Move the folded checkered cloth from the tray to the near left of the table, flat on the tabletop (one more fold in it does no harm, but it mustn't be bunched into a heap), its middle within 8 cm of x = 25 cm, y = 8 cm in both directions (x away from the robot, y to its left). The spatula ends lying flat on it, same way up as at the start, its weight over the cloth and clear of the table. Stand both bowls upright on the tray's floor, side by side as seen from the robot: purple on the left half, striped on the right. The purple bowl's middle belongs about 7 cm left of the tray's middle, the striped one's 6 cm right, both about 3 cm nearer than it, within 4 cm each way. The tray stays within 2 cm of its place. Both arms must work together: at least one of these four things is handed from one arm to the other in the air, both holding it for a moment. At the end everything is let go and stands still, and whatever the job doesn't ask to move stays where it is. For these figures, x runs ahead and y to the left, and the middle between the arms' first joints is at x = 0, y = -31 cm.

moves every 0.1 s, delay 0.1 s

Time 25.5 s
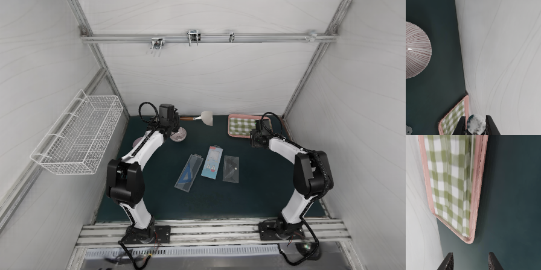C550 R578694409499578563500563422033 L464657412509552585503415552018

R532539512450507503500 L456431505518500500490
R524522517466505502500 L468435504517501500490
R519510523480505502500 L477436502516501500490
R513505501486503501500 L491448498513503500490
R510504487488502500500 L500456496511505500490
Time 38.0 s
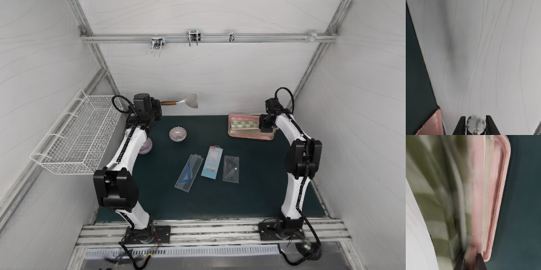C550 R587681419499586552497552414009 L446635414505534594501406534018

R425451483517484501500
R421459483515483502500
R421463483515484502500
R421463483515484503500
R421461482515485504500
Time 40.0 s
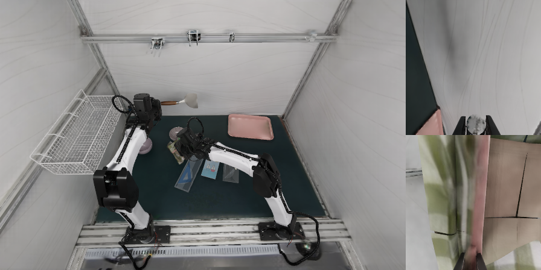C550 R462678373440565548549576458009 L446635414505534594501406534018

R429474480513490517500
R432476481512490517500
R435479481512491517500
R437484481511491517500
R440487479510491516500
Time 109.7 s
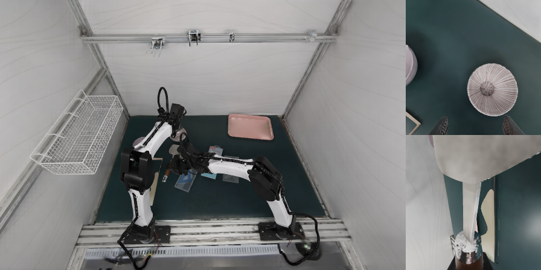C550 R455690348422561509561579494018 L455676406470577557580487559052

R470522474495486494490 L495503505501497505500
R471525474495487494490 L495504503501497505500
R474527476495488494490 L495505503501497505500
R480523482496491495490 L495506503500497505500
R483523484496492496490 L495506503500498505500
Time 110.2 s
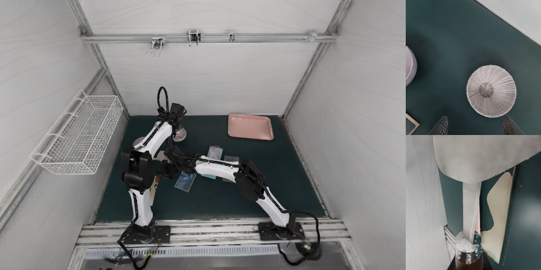C550 R443695342424564497564576500018 L455676406470576557580487559052

R486522486496493496490 L495505503500498505500
R483520488497494497490 L495505503500498505500
R485519488497494497490 L495505503500498505500
R491517487497495497490 L495505503500498505500
R493515487498495497490 L495505503500498505500
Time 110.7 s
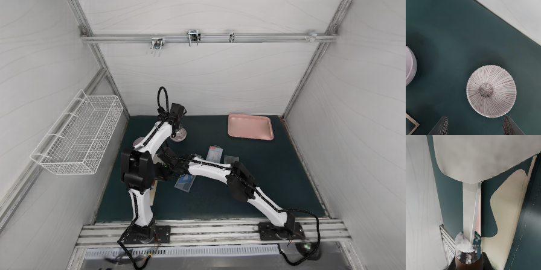C550 R437700340425566492566575501018 L455676406469576557579487559052

R493514489498496497490 L496505503500498505500
R491513490498496498490 L497502502501499504500
R491515489498496498490
R493517488497496498490 L500498501
R492518488497495498490
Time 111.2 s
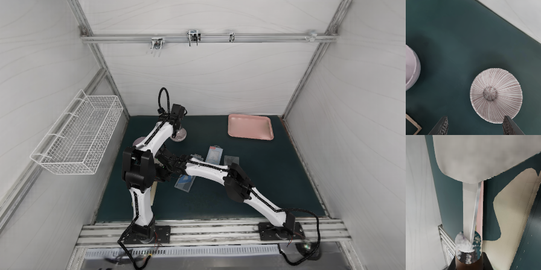C550 R435701340426566491567575502018 L454678407466575556579490561052

R494515489498496498490
R496512490498496498490
R499510490498497498490
R498508491498497499490 L499501498
R498509491498497499490 L499501498
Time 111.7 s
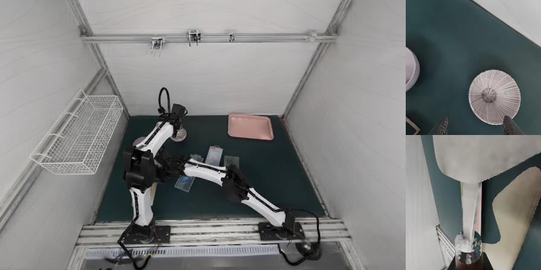C550 R434703339426567490567574502018 L454677407465574557579490561052

R498509491498497499490 L499501498
R498509491498497499490
R498509491498497499490
R498509491498497499490
R499508492499497499490
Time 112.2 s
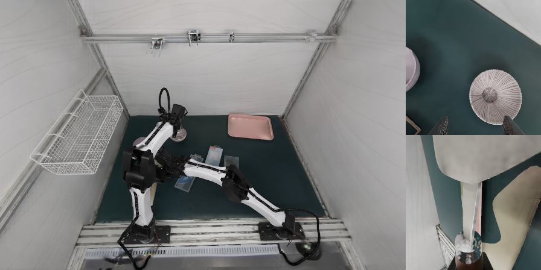C550 R433703339426567489567574502018 L454678407465574557579490561052

R499506494
R500503496
hold
hold
hold
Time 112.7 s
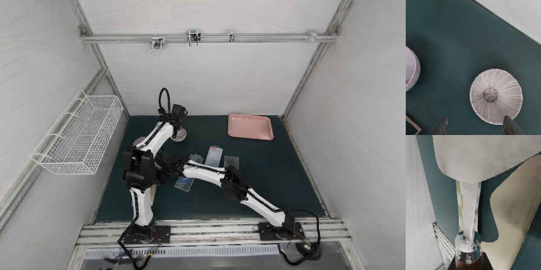C550 R433705337427567487568574503018 L454678407465575557579491561052

R507487501501500502490 L500499499500500499494
R514474502502499504490 L500499499500500499494
R535466503502499505490 L498501490495505498488
R548447507504499508490 L495503481491511497488
R561438511505499510490 L488509463483519496488
R566439520506499511490 L481512450478524494488
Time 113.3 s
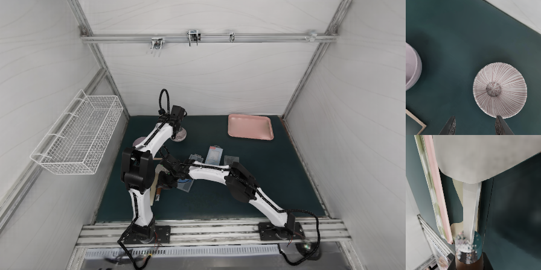C550 R449705333432571483572570502018 L453680402470579553583495555034

R573454519505499509490 L473516440473528493488
R578470515504499505490 L472520434471530492489
R575480509502499503490 L473523436472529492494
R569482506502498503490 L476525438473528492500
R553481506502499504490 L480524447477524492500
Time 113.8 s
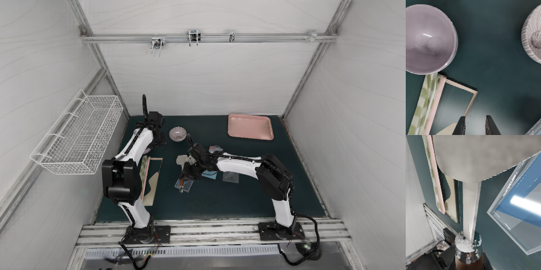C550 R480696340429569485570572502018 L436686379486594531595504531019

R542482506501501503490 L483523453481521492500
R524485502 L485522458484519493500
R514489498 L485522460485518493500
R508492497 L485522463486517493500
R508493497 L484523464487515493500
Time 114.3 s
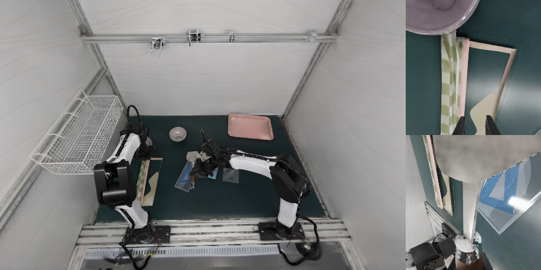C550 R488693342428568487568573503018 L426696363494599511599504511019

R508493497 L488521469489511493500
R508493497 L492518474490507493500
R508493497 L499510484493504494500
R507493497 L504506491496502494500
R507492497 L507505494496501495500
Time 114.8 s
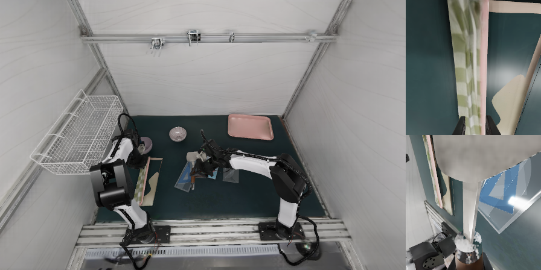C550 R488693342428568486568573503018 L420701355497600503600503502019

R506492499 L507505494497500495500
R505493500 L507505495497500495500
R505494500 L507504495497500495500
R505494500 L506503496497500495500
R505494500 L506503496497500495500
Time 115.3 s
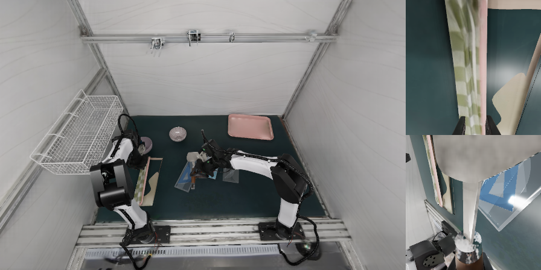C550 R489693341428568486568573503018 L420701354497600502600503502019

R505494500 L506503496497499495500
R505494500 L507503496497499495500
R504495500 L506503496497499495500
R503497500 L506503496497499495500
L506503496497499495500
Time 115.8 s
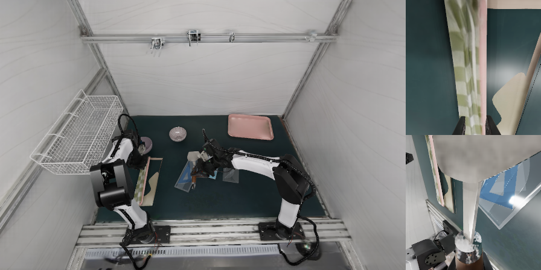C550 R490691342427567487567574503018 L420701354497600502600503501019

L506503496497499495500
L506503496497499495500
L506503497498499495500
L504503499498499496500
L502501500
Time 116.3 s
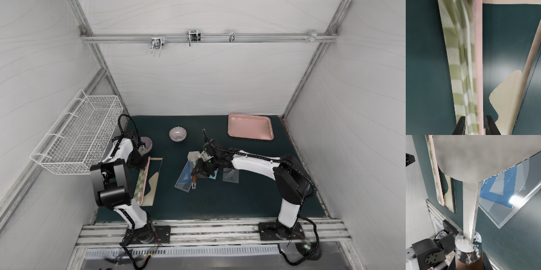C550 R490691341427567486568574502018 L421702353500600500600500502019

hold
hold
hold
L500499502
L500499502
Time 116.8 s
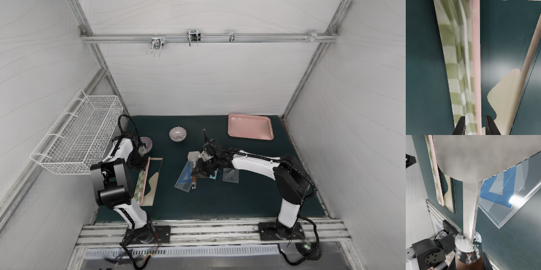C550 R490692341427567486568574502018 L422702353502600499600498502019

L500499502
L500499502
L500499502
L500499502
L499507503501498499500
L498515503501497498500
L497523503501496497500
L498527502501496496500
L499524501500496497500
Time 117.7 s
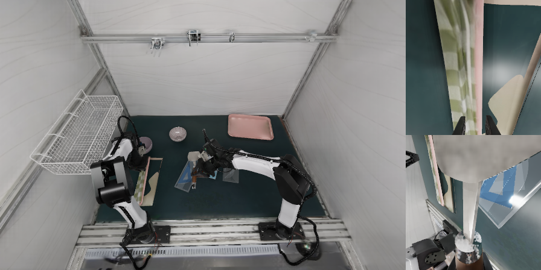C550 R490692341427567486568574502018 L421706354504600500600496504019

L500520502501497498500
L501517502
L501516500
L501513499
L501513498
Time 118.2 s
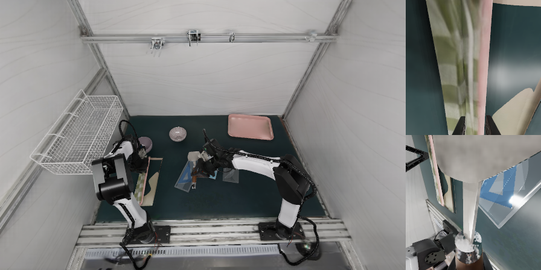C550 R490691341427567486568574502018 L421712354506600500600494506019

L501513498
L501515497
L501514497
L501511497
L500508498
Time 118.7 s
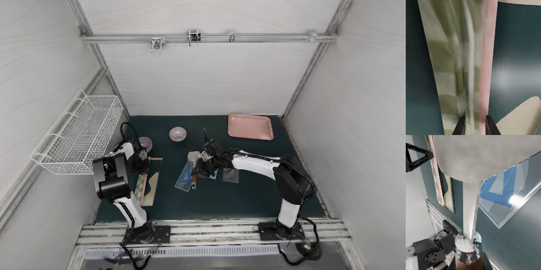C550 R490691341427567486568574502018 L421715354506600500600494506019

L500506497
L501506497
L501506496
L501506496
L501506496
L501506496
L501506496
L502506496
L502505496
L501505496
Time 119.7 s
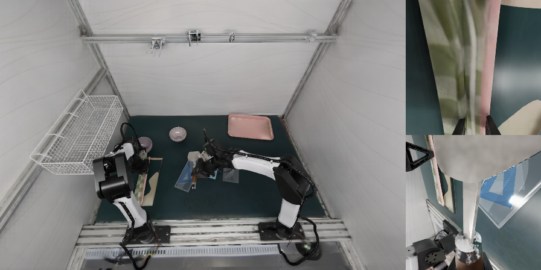C550 R490691341427567486568574502018 L421716355506600501600494506019

L501504496
L501504496
L502506496499499499494
L503509496499499499494
L503509496499499499490
L503508495498499500491
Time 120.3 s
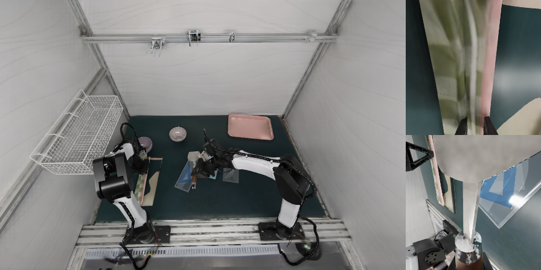C550 R490691341427567486568574502018 L421716355507600502600493506012

L502509494498499500493
L501509494498500501494
L501509494498500501495
L501509494498500501495
L500506494497500501504
L499504494
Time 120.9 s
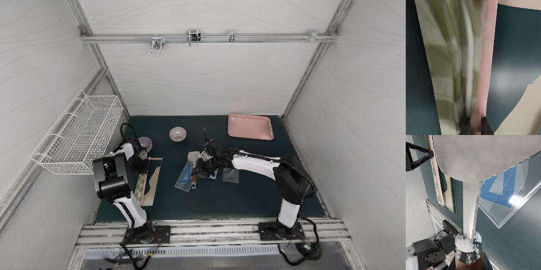C550 R490691341427567486568574502018 L421716355508600502599492507008

L499504494
L499504496
L499504496
L499504496
L499504495
L499504495
L499504496
L499504496
L499504496
L499504495
L499504495
L499504495
L499504496
L500498493
L501493490
L502487487
L503482485
L504475485
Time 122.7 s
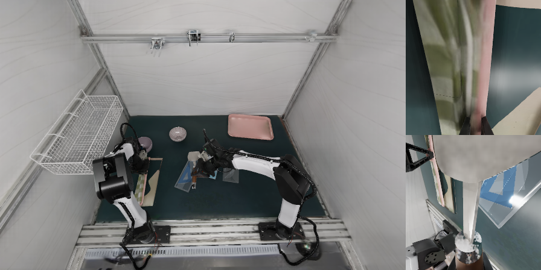C550 R490691341427567486568574502018 L422715354508600501599492507009

L503470487
L503466490500501503500
L502462493500501505500
L500458496501501507500
L499456497501501508500
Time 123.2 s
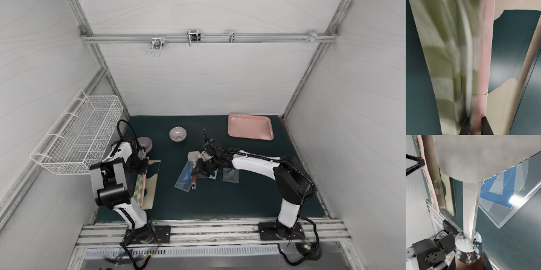C550 R490691341427567486568574502018 L423706351508600500599492507009

L496456496500502510500
L492456495500501512500
L489458494500501514500
L487458493500501515500
L485458494500501516500
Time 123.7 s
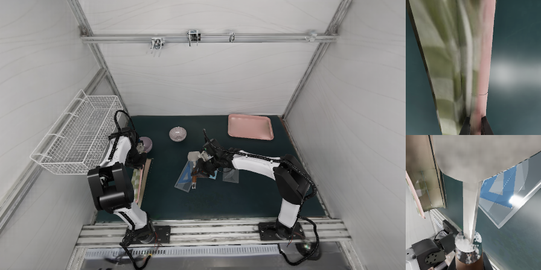C550 R490691341427567486568574502018 L421692351497600500600503505009

L485458494500501517500
L485461494500501516500
L487463493500501515500
L489471493500500512500
L492478494501500509500
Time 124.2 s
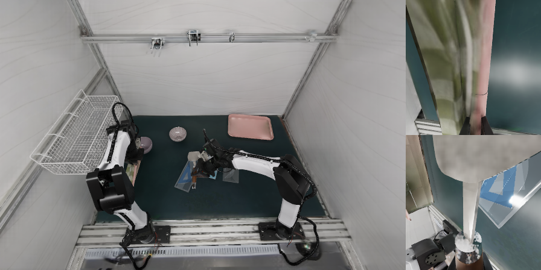C550 R490691341427567486568574502018 L417682351484599498599516504009

L495484495501500507500
L496485496502500506500
L497486498503500505500
L497486498503501505500
L497486499503501505500
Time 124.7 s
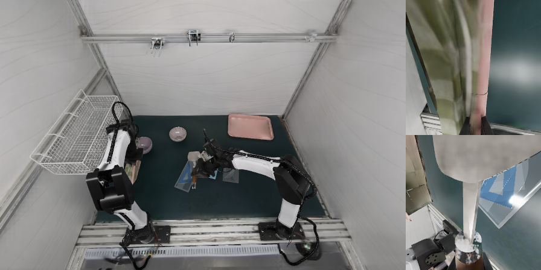C550 R490691341427567486568574502018 L417682350482598497598518504009

L497486499503501505500
L497486499503501505500
L497486499503501505500
L497486499503501505500
L497487499503500504500
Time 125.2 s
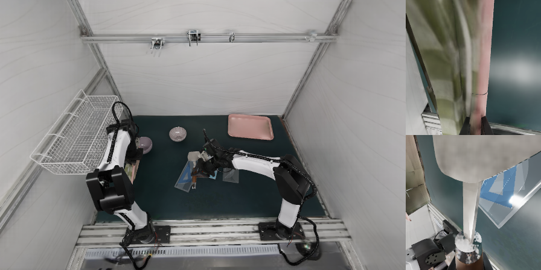C550 R490691341427567486568574502018 L416681350480598497598520503009

L498491499502500503500
L498496499
hold
hold
hold
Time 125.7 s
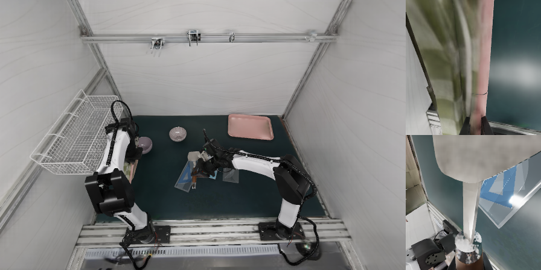C550 R490691341427567486568574502018 L416678349478597499597522504009

hold
L497508501500500502500
L493516501500500504500
L490525501500500506500
L488531500500500507500
L497529502501500508500
L505526504503500508500
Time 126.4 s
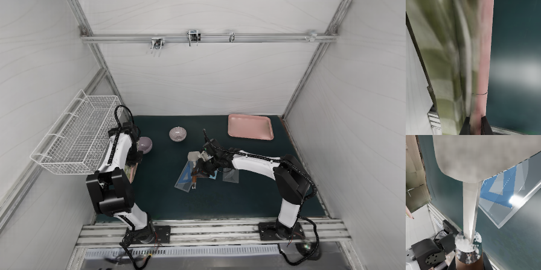C550 R490691341427567486568574502018 L414686348472596496596528503009

L520519506503500506500
L530516505503499504500
L535517503503498502500
L536520500502497500500
L534524498501496498500
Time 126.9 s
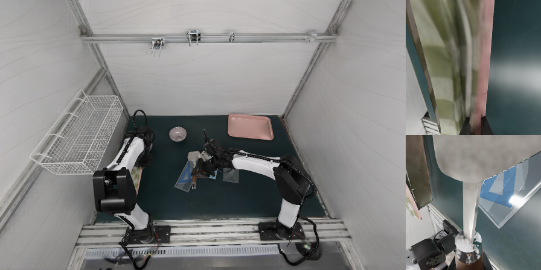C550 R490691341427567486568574502018 L426692350467594500594533500009

L533527499500495497500
L532533498499495495500
L532538498498496492500
L527541497498496489500
L523538498498497488500
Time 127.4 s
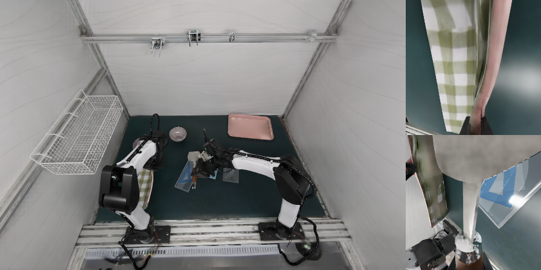C550 R490691341427567486568574502018 L438700351471596501596529502009

L517530498498497489500
L515528499498498490500
L514527498498499490500
L512527496497499490500
L511525496497499491500
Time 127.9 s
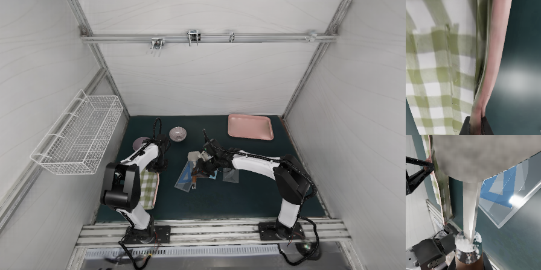C550 R490691341427567486568574502018 L442706351480598502598520504009

L510523496497500492500
L509522495497500493500
L508522495497500493500
L508522495497500493500
L507521495496500493500
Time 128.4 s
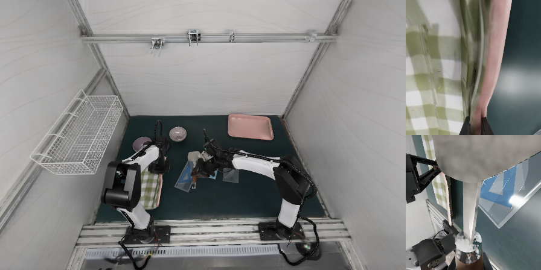C550 R490691341427567486568574502018 L445710352486599503599514504009

L505518495496500495500
L503516494496500496500
L501514493496500497500
L501513493496500497500
L501513493496501497500
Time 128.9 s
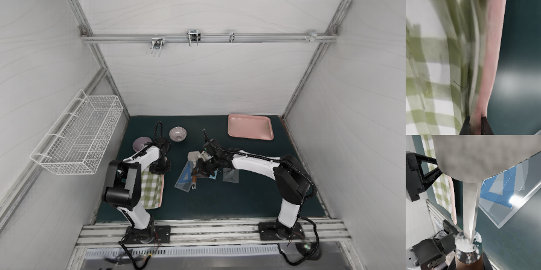C550 R490691341427567486568574502018 L446711352489599503599511504009

L501513493496501498500
L501513493496501498500
L501513492496500498500
L500513492496500498500
L500513492496500498500
L501513492496501498500
L501512492496501498500
L500512492496501498500
L500512492496500498500
L501512492496500498533
L501512492496500498533
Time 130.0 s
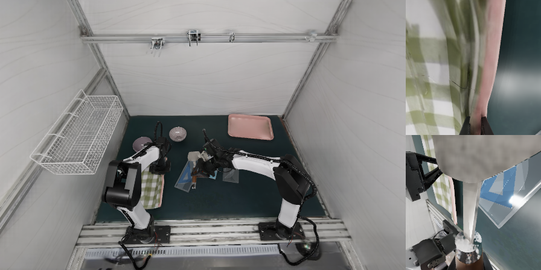C550 R490691341427567486568574502018 L446712352489599503599511504021

L501512492496501498520
L500512492496501498500
L500512492496501498500
L500512492495500498500
L501512492496500498500
L501512493496500498500
L500501494496501498500
L500491495496501498500
L500476498496500498500
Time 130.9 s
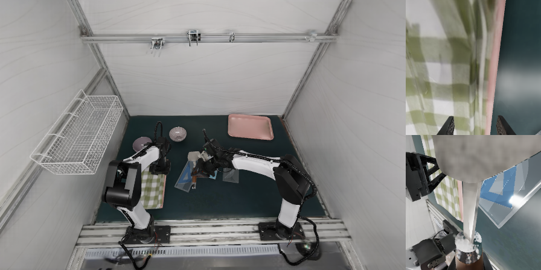C550 R490691341427567486568574502018 L446711352489599502599511504040

L499464502497500498500
L499472500497500498500
L499473501499498498500
L500474504500496498500
L501476507502496498500
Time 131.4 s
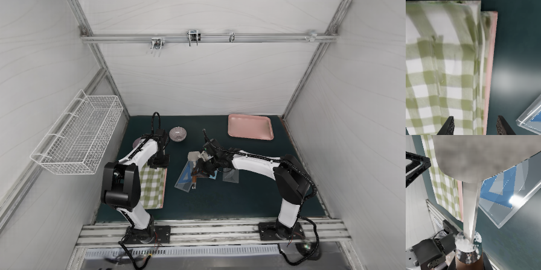C550 R490691341427567486568574502018 L446698356489599504599510506040

L501476516506493499500
L502479521509490499500
L502481522509489500500
R492501499 L502480528512488500500
R483501498 L502481532512487501500
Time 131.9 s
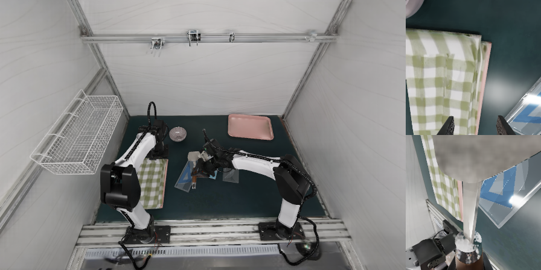C550 R490691341427567486568574502018 L446687365489598517598508517040

R480502499 L503485530511488501500
R467503499 L503488532511488501500
R457508498 L503492533511488501500
R454510498 L503493534512488501500
R452510498 L505494538513488501500
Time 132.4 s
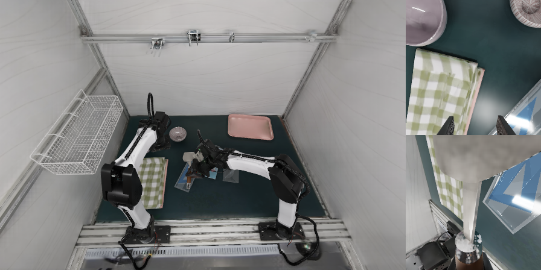C550 R480691339427567485567574502018 L448679376484594530595506532040

R452509500 L506496539514487501500
R452509501 L506498540514488501500
R452510499 L506501541515487501500
R452512498 L506502543516487501500
R453512498 L507503544516487501500
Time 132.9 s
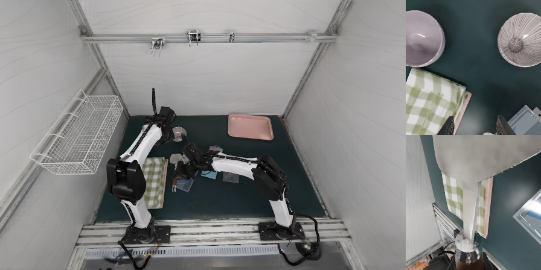C550 R462692338426566485566575503018 L450676387478588542589501545040

R454515497 L508504545517487501500
R455519496501502497490 L508504547517486502500
R462521496500502497490 L507503541516488501500
R464525496500502497490 L505503537514489501500
R467526496500502496490 L503503531512491501500
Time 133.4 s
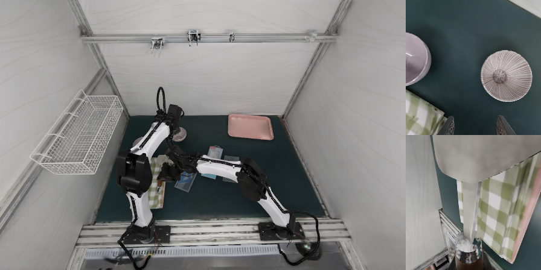C550 R446695336426565486566575503018 L453677400470580552582495556040

R474523498500502497490 L502502525510493501500
R477523497500501497490 L501504518507495501500
R480524496500501497490 L501505512504497501500
R479522497501501497490 L500507510502498501500
R481523496501501497490 L501508509
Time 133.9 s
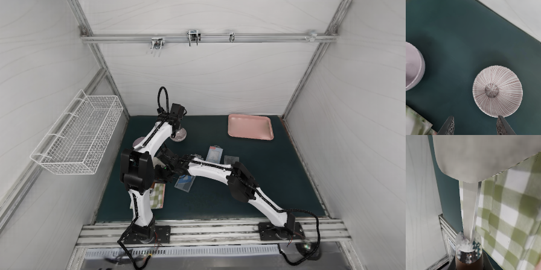C550 R437699336426565486566575503018 L454675405466575556579491560040

R487521495500501497490 L501509509
R489520495500501497490 L501509508
R490519497500501497490 L501509508
R488518497 L501508508
R488519496 L501509508
